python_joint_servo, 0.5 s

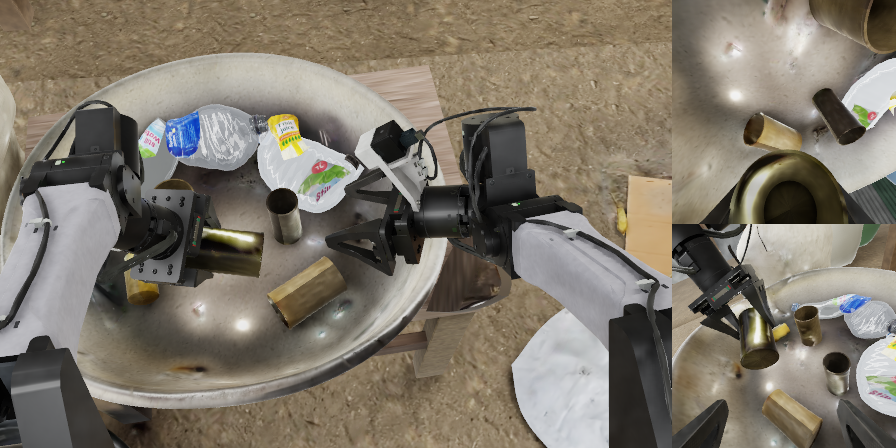R joints 13 97 55 -2 -61 -24, 342 26 222, 14 93 -33, 93 -24 -28, 82. L joints 8 90 66 -54 23 -75, 318 196 174, 22 -34 -91, 96 -11 27, 56. Camera -2 20 863, 46 3 -89, 2 -100 -2
right.servo_j([0.233, 1.688, 0.965, -0.041, -1.065, -0.412])
right.gripper.move(0.082)
left.servo_j([0.142, 1.578, 1.148, -0.948, 0.393, -1.302])
left.gripper.move(0.056)

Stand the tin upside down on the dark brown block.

right.servo_j([0.269, 1.732, 1.015, -0.006, -1.117, -0.436])
right.gripper.move(0.081)
left.servo_j([0.238, 1.696, 1.212, -0.996, 0.824, -1.266])
left.gripper.move(0.016)
